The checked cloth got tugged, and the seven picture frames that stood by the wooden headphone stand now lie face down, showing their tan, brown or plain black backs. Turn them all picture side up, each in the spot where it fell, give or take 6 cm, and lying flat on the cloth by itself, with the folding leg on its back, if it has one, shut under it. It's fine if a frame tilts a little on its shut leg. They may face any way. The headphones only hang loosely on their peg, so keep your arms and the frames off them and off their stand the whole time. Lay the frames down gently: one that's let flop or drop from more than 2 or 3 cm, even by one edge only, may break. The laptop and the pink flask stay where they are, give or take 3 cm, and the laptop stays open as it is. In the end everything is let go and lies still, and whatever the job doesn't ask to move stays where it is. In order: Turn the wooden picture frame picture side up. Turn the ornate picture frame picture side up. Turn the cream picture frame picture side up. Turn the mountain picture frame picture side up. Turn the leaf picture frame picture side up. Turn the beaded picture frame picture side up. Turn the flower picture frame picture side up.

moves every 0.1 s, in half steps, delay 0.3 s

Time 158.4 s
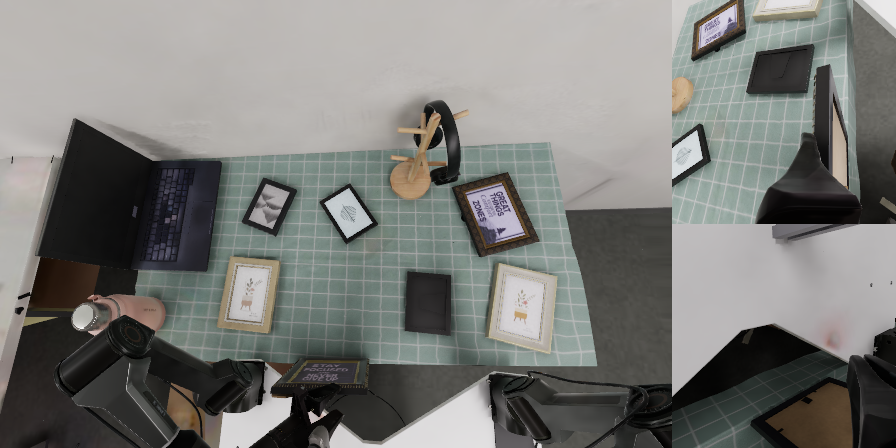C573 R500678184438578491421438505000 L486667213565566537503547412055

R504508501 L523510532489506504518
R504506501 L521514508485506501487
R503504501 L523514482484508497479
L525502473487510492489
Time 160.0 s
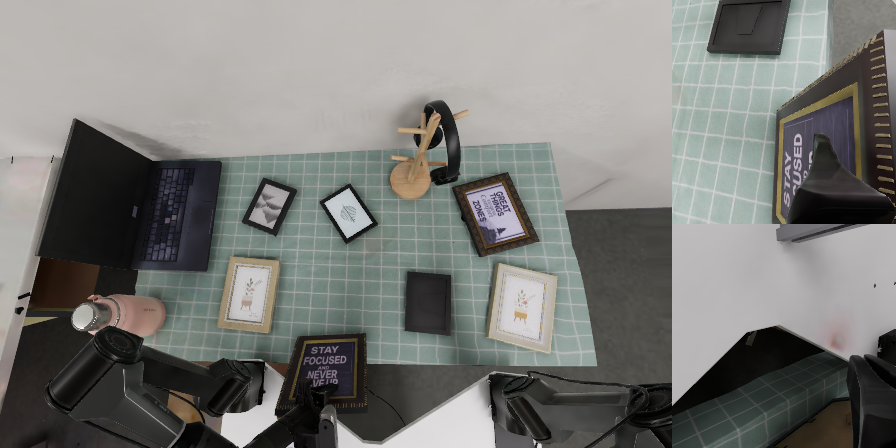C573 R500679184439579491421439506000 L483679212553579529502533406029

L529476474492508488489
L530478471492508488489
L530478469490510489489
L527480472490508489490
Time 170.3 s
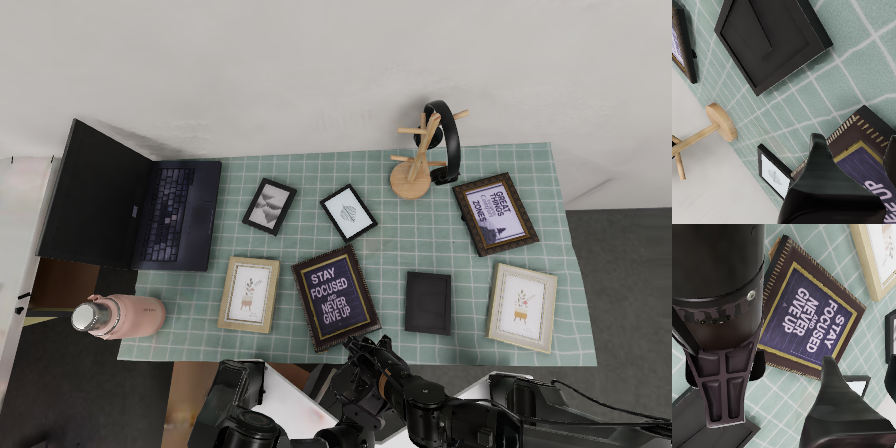C573 R494672240461587530434450557035 L510705237528565570435567464035

R510522562485522488507 L525500513514514523489
R512524568485524486500 L527498512516516524494
R525528563480528485507 L525494511517520526489
R538532559477530487507 L520492508518524530489
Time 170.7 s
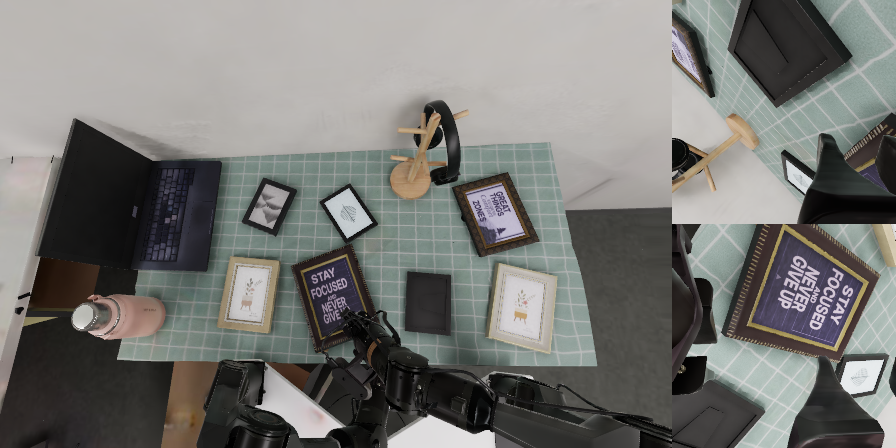C573 R495675251471591531439458567042 L515703239528563573426563475025

R534526546480524490500 L513496506513520525495
R543526528478524490507 L507494502513524527492
R554526518473526490506 L502492499512528530493
R565528506470530491506 L496490495513534532491
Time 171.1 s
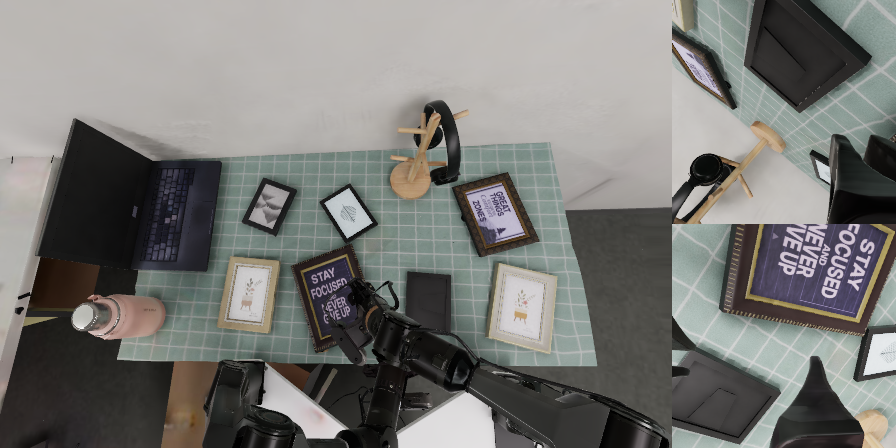C573 R501680261484596525447471579048 L520701239530560575416554490014

R570528494468530492500 L490490489510540530495
R567528480466530492500 L486498484508542531500
R567530474466528492500 L483506480504544532500
R561530474466528494500 L489514480504544532500
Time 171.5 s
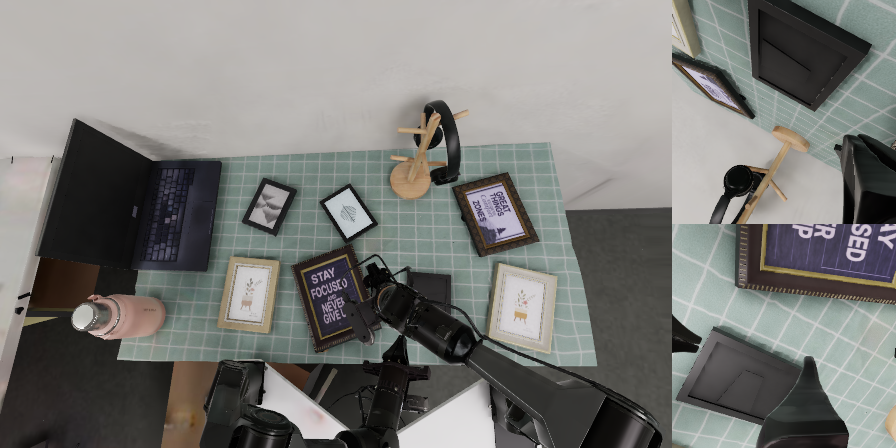C573 R511684264492599513458485590057 L520698239533559574409541508000

R558530477467528496500 L491520480504544532500
R549534488465530497500 L503526482504544532500
R543540496465530497500 L510530484504544532500
R539550515464530499500 L524538490507544534500
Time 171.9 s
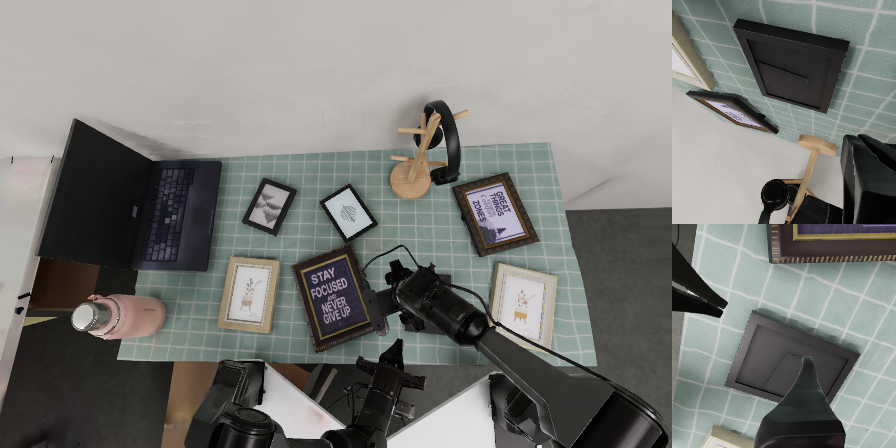C573 R520687261496600499471499596057 L519698237539562569408527527000

R535554530463532502500 L535544497509542533500
R532554544466530507500 L543550503508536531500
R525548549473526509500 L546550504507530527500
R518542542480522509500 L540546506508524523500
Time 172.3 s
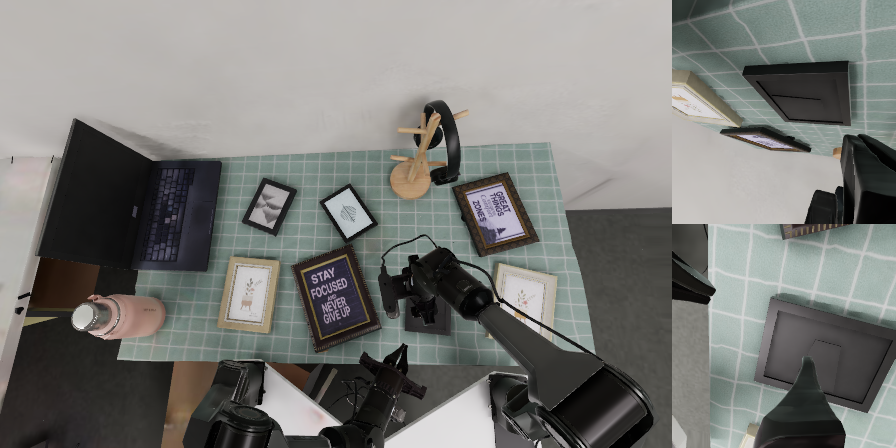C573 R529696263497598479490521597057 L522701234544566561415509552000

R513534534484516508500 L531540505506520519500
R509526528485514507500 L525534504503516516500
R508522523490510508500 L518530504502512512500
R506518519492510507500 L516528503501510510500
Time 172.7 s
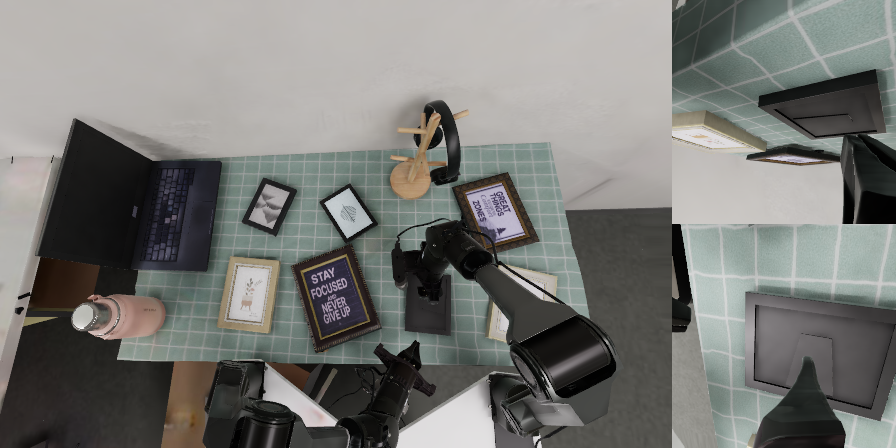C573 R534704270491594468502532595057 L529707236544568558423497563000

R505514515494508506500 L511528503501508508500
R502512514494508506500 L509526501499508509500
R502510514494506506500 L507524502499508509500
R502510512493506504500 L507524502499506509500
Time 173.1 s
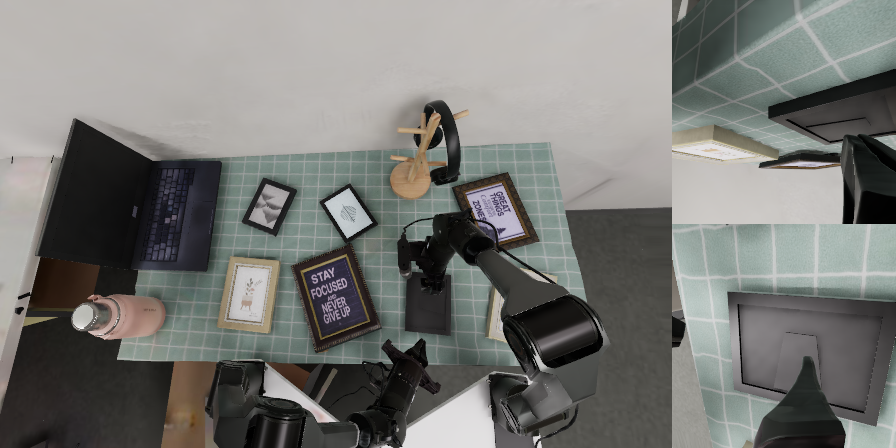C573 R536707273488593465506536593057 L532709236545569557426493567000

R502510512493506504500 L508524504501506508500
R499508509495506504500 L505522503500504506500
R497504505497504503500 L501520502498504507500
R497500503 L500518500497502505500
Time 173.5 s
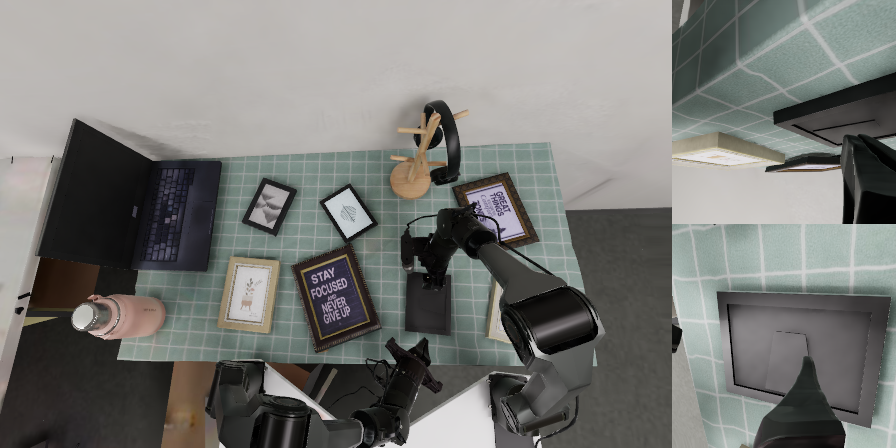C573 R538709275486592463508538592057 L534710237545569557428490569000

R495500504 L497518499
R495500504 L497518499
R494500502 L497516499
L497514499
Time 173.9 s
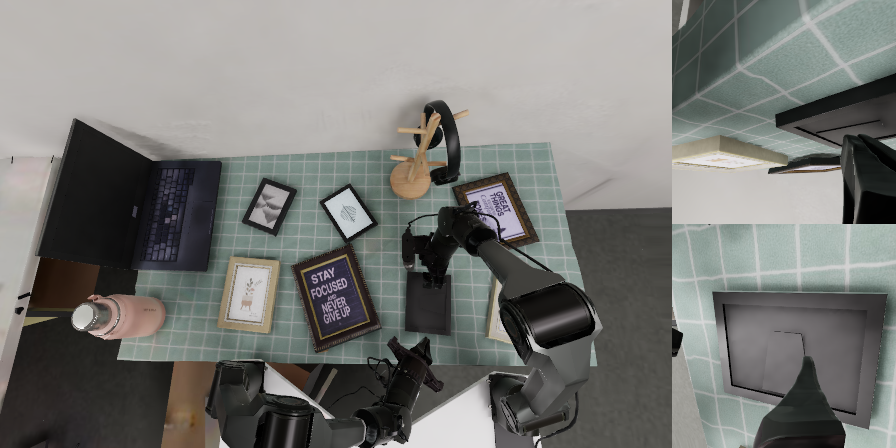C573 R538710275485591462509539592057 L535711237545569557429489570000

L498508501
L498504501
hold
hold
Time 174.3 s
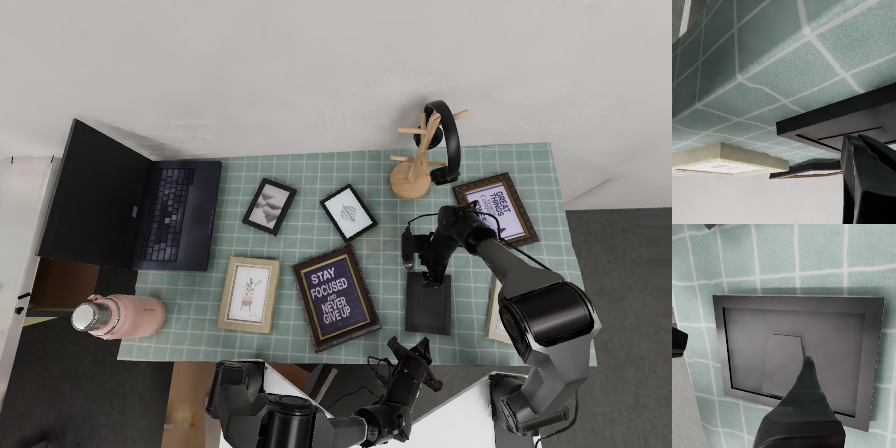C573 R537710276484591462509540591057 L534713237544571556430488570000

hold
R496518499501500502500 L499518503
R489534499503502503500 L497536505
R489544497 L500542506
R493544492 L500540506
R495536485 L501528508
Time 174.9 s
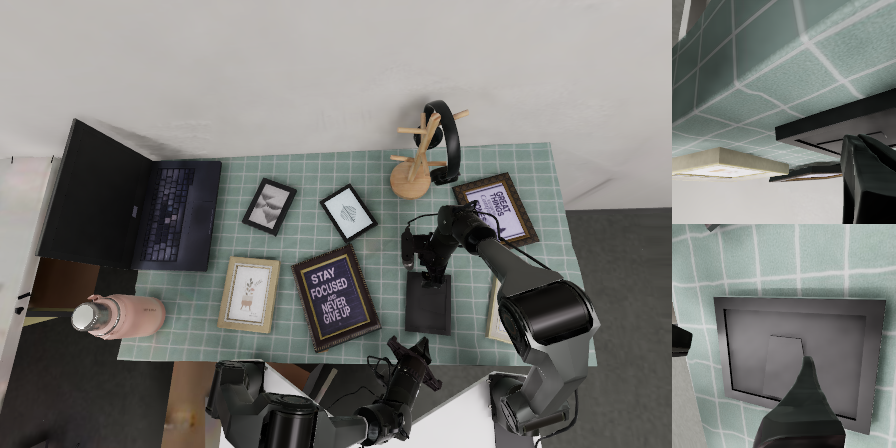C573 R537711276482591461509540591057 L534715237543571556430488570000

R496528482 L501522508
R496518476497498499500 L499514509
R497514472496496499500 L499508509
R498510475 L496508508
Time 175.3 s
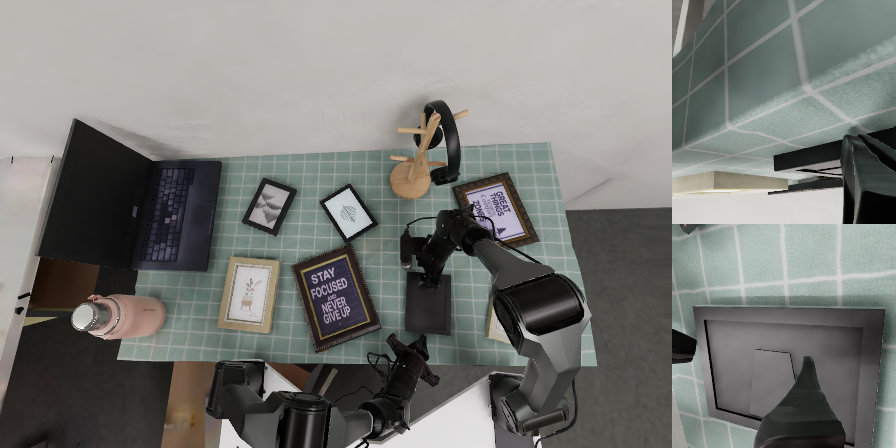C573 R536717275481591463510539591057 L534721238543571556430488570000

R497508478496496499500 L494508508
R497506478 L492508509
R498506480497498497500 L492508507
R499500477 L491508505
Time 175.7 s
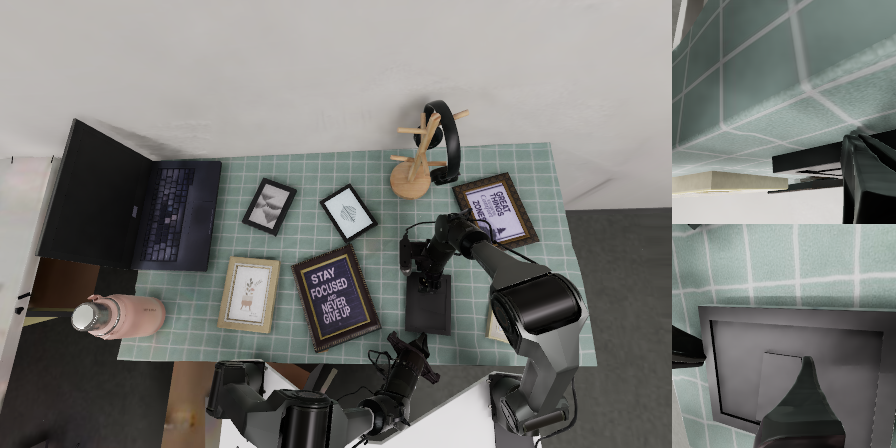C573 R536718273481590461509541591057 L535721239544570556430489570000

R498494473 L489508504
R499490471 L489508504
R499492473 L489508506
R499494473495498497500 L489508506
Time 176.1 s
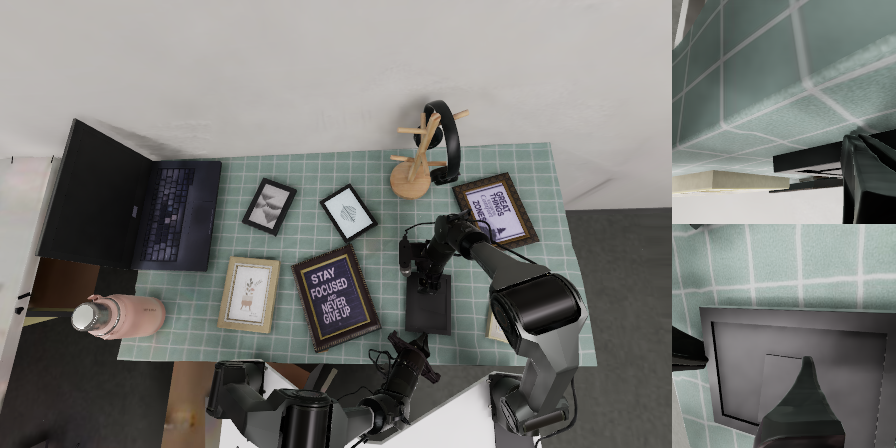C573 R536718273481590462509540591057 L535721239545570555430489571000

R499496473493498498500 L489508504
R499496473493498498500 L489508504
R499496473492498496500 L491508503
R499496473492498496500 L493506504
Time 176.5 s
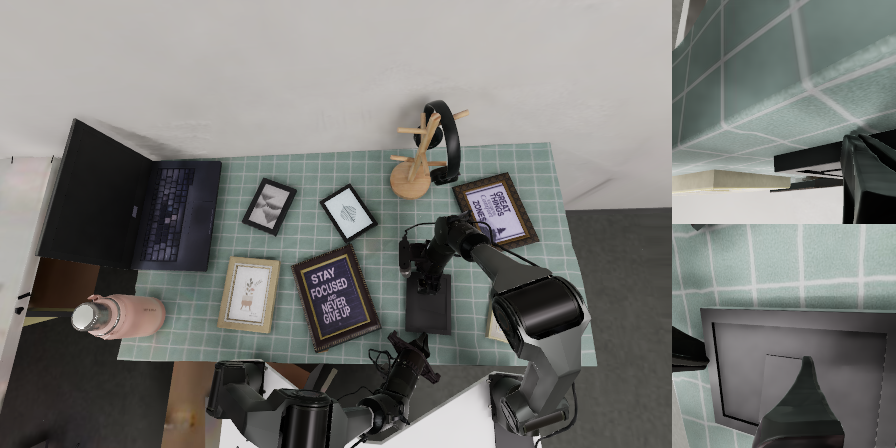C573 R535717273481591463509539592057 L535721239545570555431489571000

R501498477493498498500 L495504504
R503500478493498498500 L495504504
R504500480493498498500 L495504504
R504500480493498498500 L497504503
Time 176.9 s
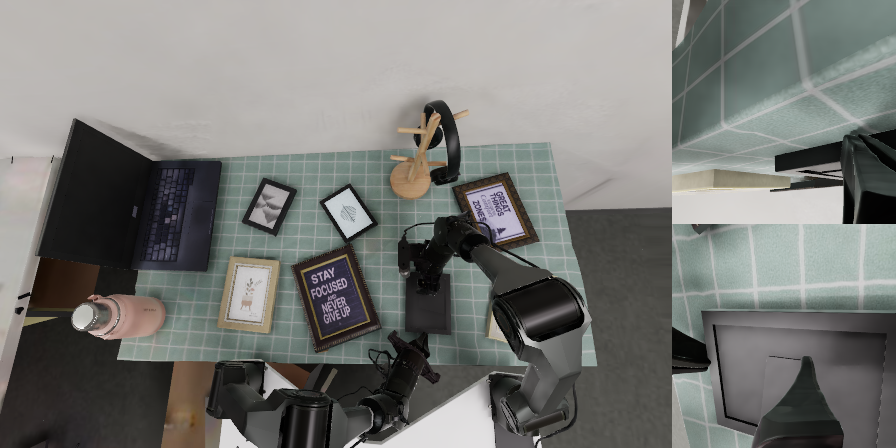C573 R535717273481591463509539592058 L535721239546570555430489571000

R503500482493498498500 L497504503
R503502482493498498500 L496502506
R503500484493498498500 L496504506
R501500485494498500500 L496504506
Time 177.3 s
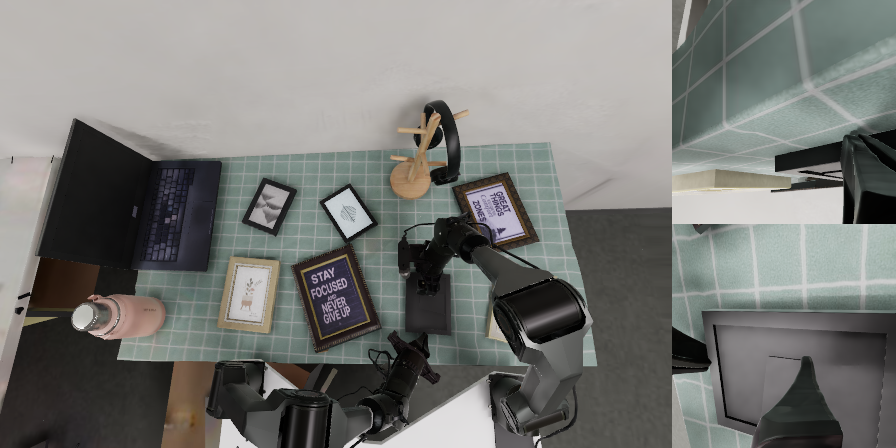C573 R535717272482591464509538592058 L535721239546570554431490572000

R501500485494498500500 L496502506
R502500487494498500500 L496502506
R504500486494498500500 L496502506
R504500486494498500500 L496504506
R504500486493498498500 L496504506
R502500487493500498500 L496502506
R502500487494498500500 L496502506
R501500485494498500500 L496504506
R501498485 L496502514
R503496484496498499500 L496502520
R503488484499498498500 L496502520
R503480482501498497500 L496504518
R501470477505498496500 L495504516
R501462472509498497500 L494504515502494499500
R501450466513500496500 L494504513502494499500
R501444460517500494500 L495504510502494499500
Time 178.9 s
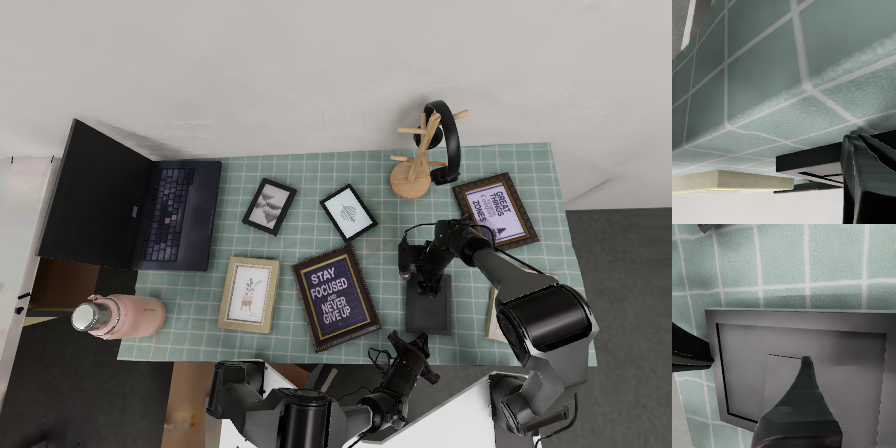C573 R535713272483593468509534594058 L535721239546571553432490573000

R501440447521500493495 L494502506
R501440439521500493495 L494502502
R501446428522500491494 L496504499
R502452423522502491500 L496502499503494501500
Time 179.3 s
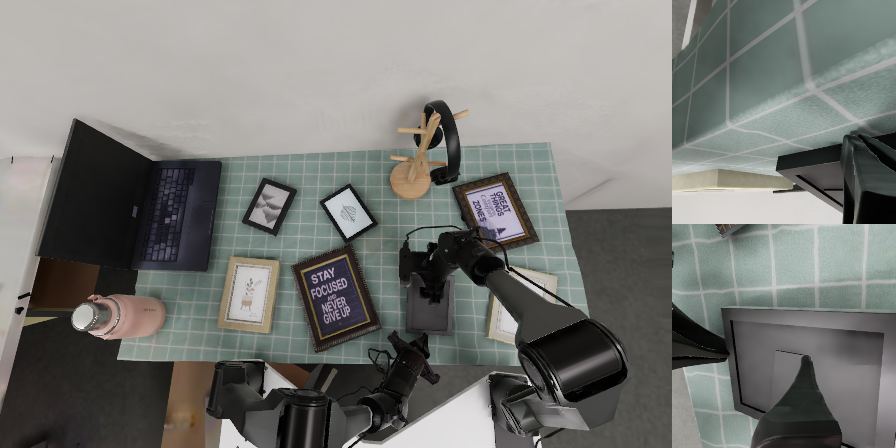C573 R534703269484597482509520598057 L536721239547571553431491572000

R505460418522504491500 L494504500503494501500
R506468416522504491500 L494504500503494503500
R504478417524506490500 L496504499503494501500
R502484417527508491500 L496504499
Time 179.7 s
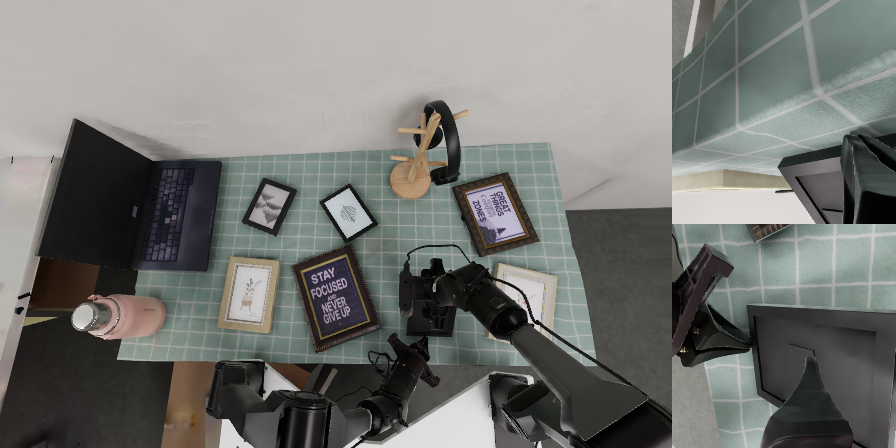C573 R533693260487599497508504600053 L535721237547571553432491572000

R503494425525508492495 L497504499
R503500432522510495495 L497504499
R502508449521508499500 L498492494
R499512465523508505500 L496478489
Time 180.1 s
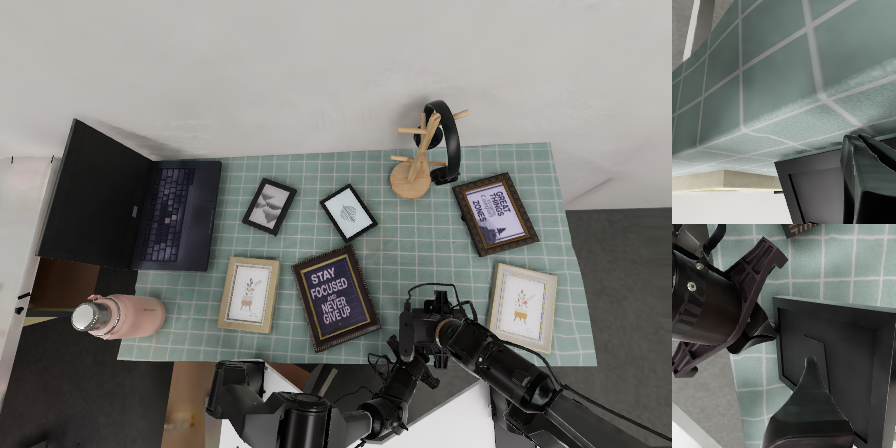C573 R533686246491599514506486599052 L535721236546571553431491572000

R496514476524506509500 L496468482
R495516478525506511500 L499456477
R493516479523504511500 L494452470504508501500
R491516480518504511500 L494452464504514499500
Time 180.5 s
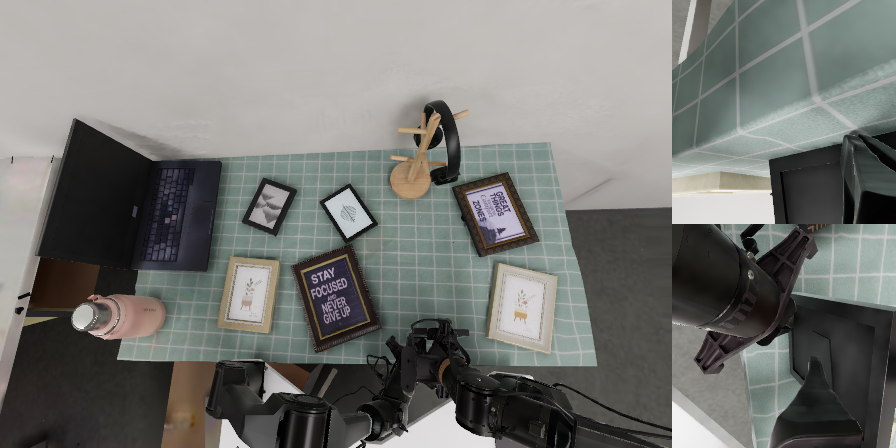C573 R533685237491595531506469595049 L533721236543572554429490570000

R491516480512504511500 L498456463504516499500
R489516480506504511500 L501460466503516497500
R488514483503504509500 L506464466503516497500
R487514481501504508500 L508466466503514495500
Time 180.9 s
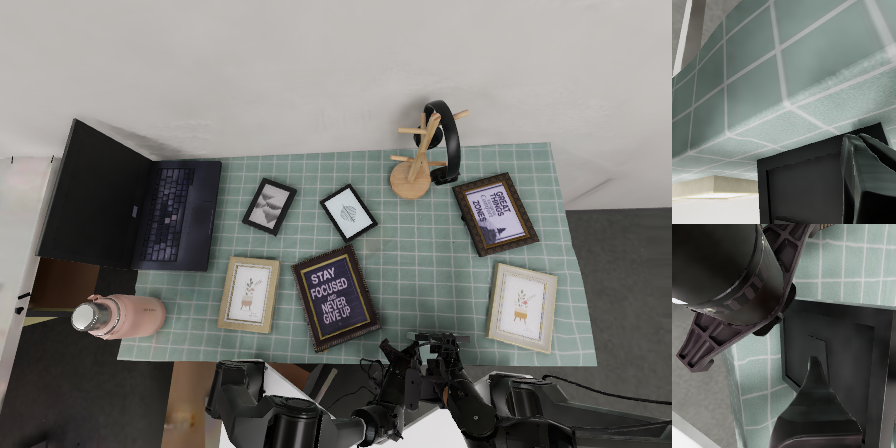C573 R534686234488588545505455589049 L528718234540574554431486571000

R487516479498502507500 L510466465501514496500
R484516478496502508500 L510468465500514494500
R484516476496502508500 L510468467500516494500
R484516476494502508500 L513470468500514494500
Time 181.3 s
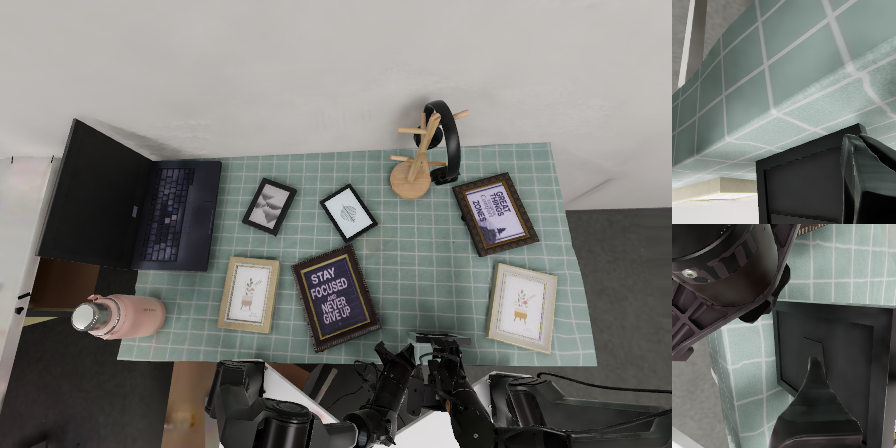C573 R534686234487585552506449586049 L525717232541574553434483573000

R482516478490502509500 L518470473500512494500
R482516478488502508500 L523470475501510491500
R482516478485500507500 L524470477501510491500
R482516478485500507500 L524472477501508491500
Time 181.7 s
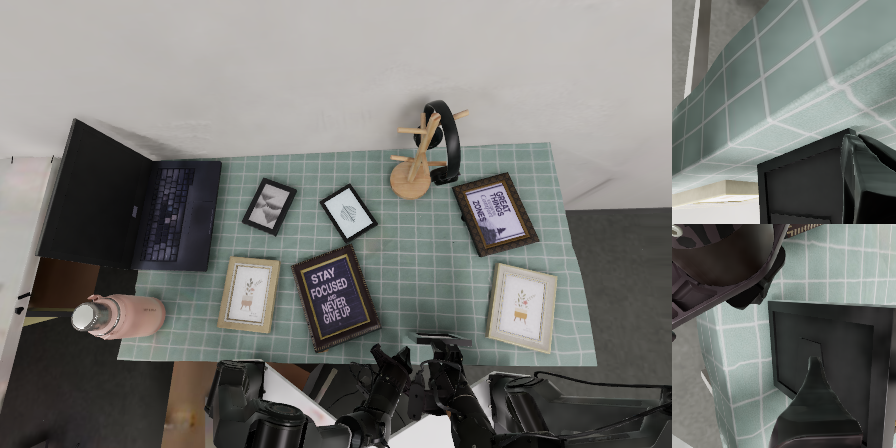C573 R534686233487582556506445583049 L523717231541575552437483575000

R482516478485500507500 L526470477501508491500
R482516477485500507500 L526470477501508491500
R482516477485500507500 L523474482501506491500
R482516478485500507500 L520480489500504494500
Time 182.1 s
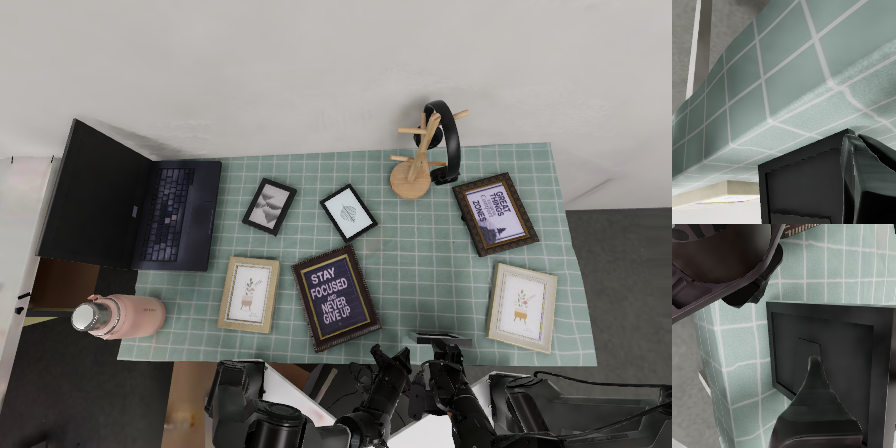C573 R535686233487582556506444583049 L523716230542575551437483576000

R482516478485502507500 L511488496
R482516477484502508500 L506494500
R482516477484500508500
R482516477485500507500
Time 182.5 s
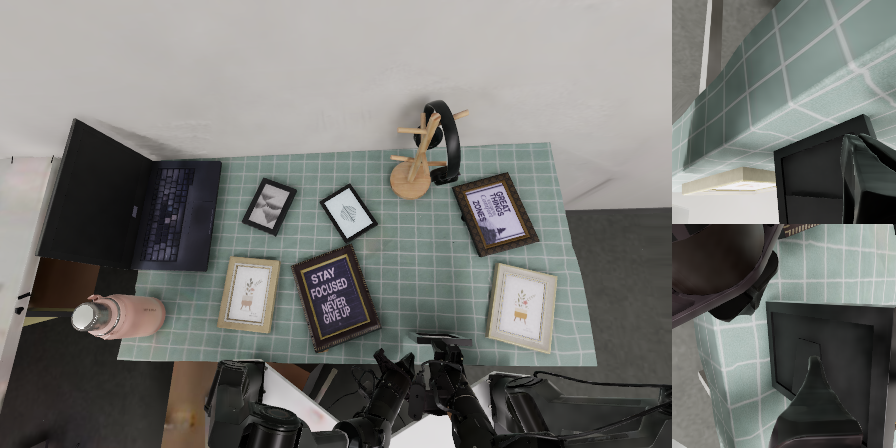C573 R535686233487582556506444583049 L526713228545574550439485578000

R484514478485500507500
R484514478485500507500
R484514478485500507500
R491490486492500503500 L475496487502510506500
R498466494500500500500 L448492471501522510500
R498466494 L447496473501522510500
R471472495494496513512 L440504471500524513500
R444482491487492523512 L435504469499526515500
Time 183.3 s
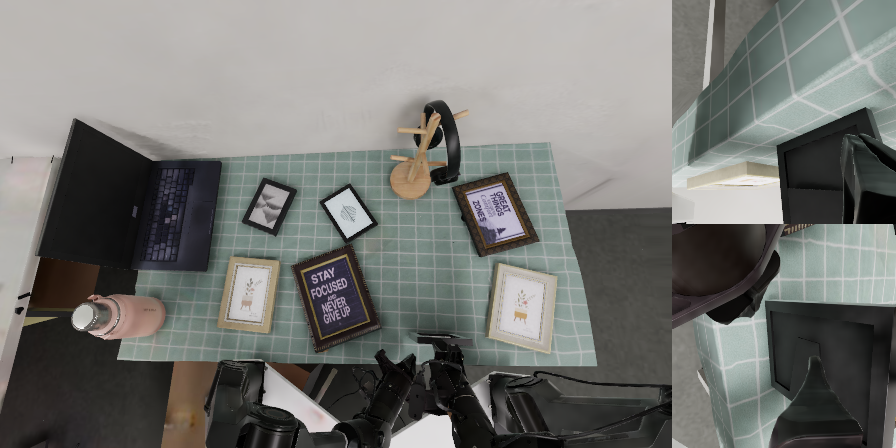C573 R537686233491582557506444582048 L524711226547574549443484580000

R442488502485492526529 L429506469499526515500
R447488518489492523523 L429508471499526515500
R451508518488490521527 L436510477499522515500
R454530515487490519516 L443508481500520513500
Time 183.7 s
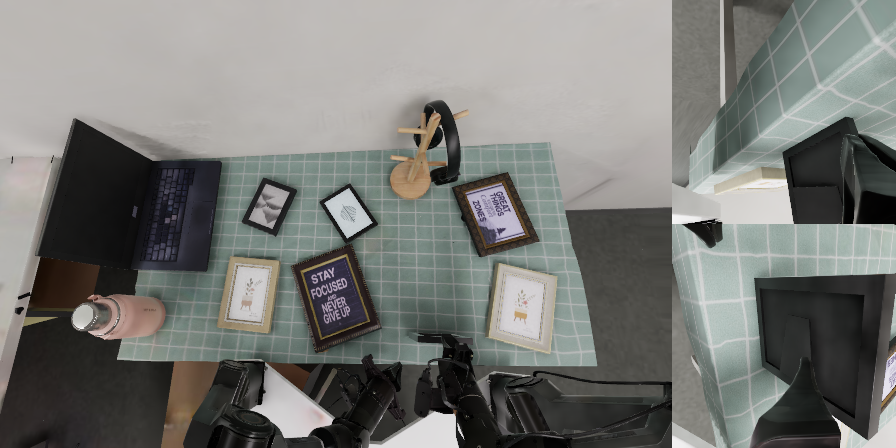C573 R539685235493582556507444583069 L515710222549576543455480587000

R455524504489488518508 L460508486499514509500
R451520487485490520481 L469510489498510507500
R451516474483492518481 L477510493498508507500
R454518469482492516490 L477510493498506507500
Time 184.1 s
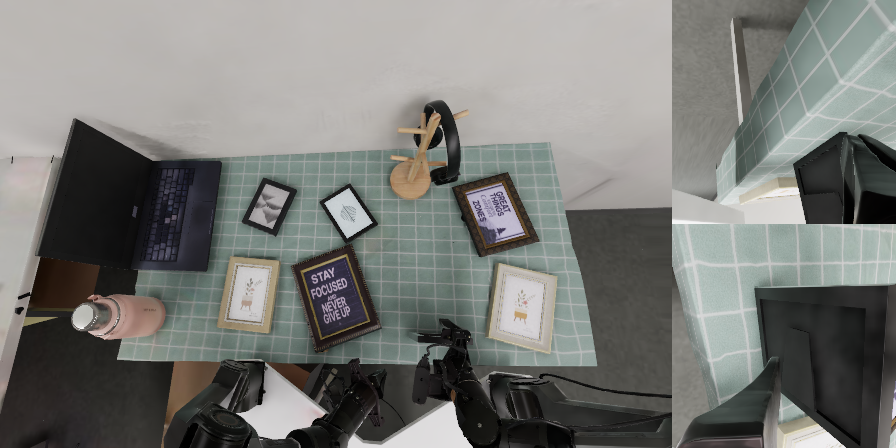C573 R538689238490584553509448585096 L507710219549578538465478591000

R456516468482494516500 L477510495498506507500
R457512472482496516500 L477510495498504507500
R455508473484496516500 L480510496497502505500
R455502473480496517469 L482510496
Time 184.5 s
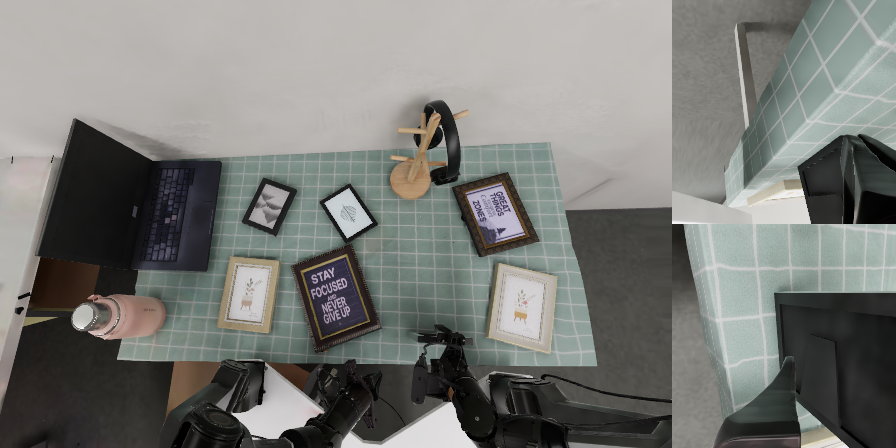C573 R537693236488587548507453588078 L505710219550579537469477592000

R457498472478496518469 L484510497
R456496470477496518482 L487510498
R455492473478494518500 L487510498
R454486482485494520460 L487510498
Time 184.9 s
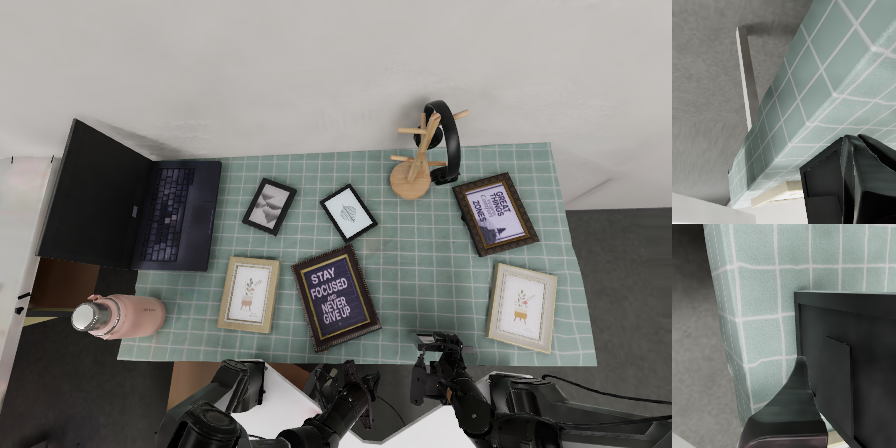C573 R537696233489590542508459591057 L504710218550579536470476593000

R452482488490494520460 L489508499
R449482494494496521473 L493506498
R450482495496496520492 L496504499
R451484491494498521500
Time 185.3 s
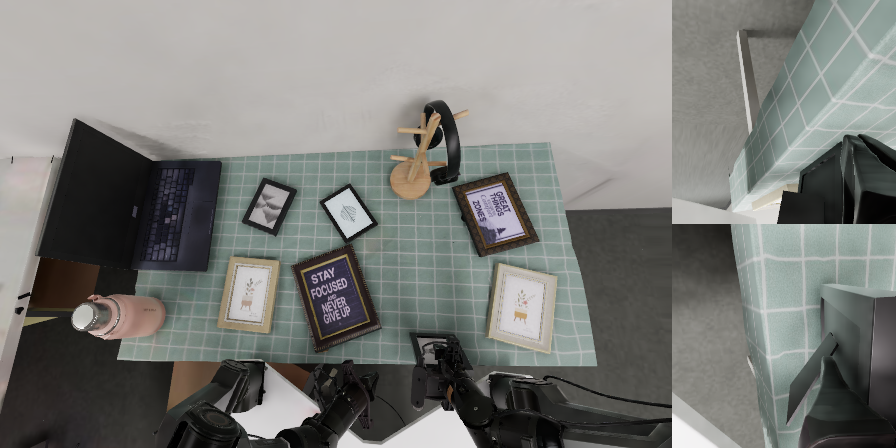C573 R538698230489593534509467594014 L503711218549580535471476593000

R451484491494498521500
R451484491494498521500
R458486493495498516490
R473490496497498511490
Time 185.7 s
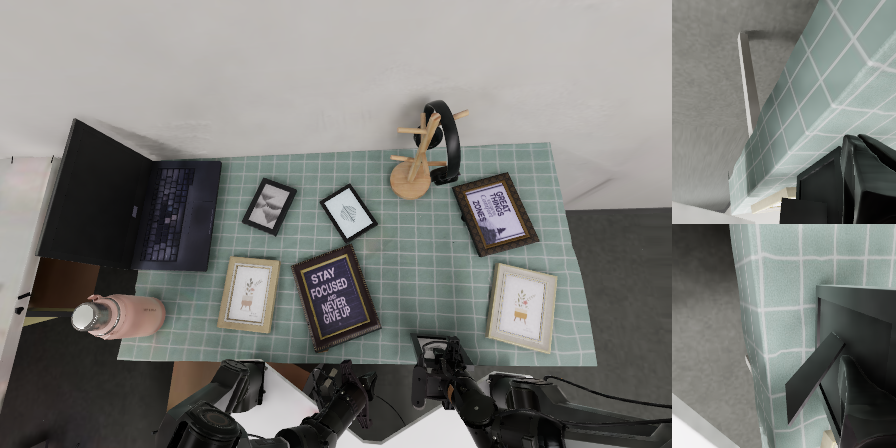C573 R537697231489593534507466594011 L502711218548580535470477593000

R489494499
R501498504
R503498503
R503498503
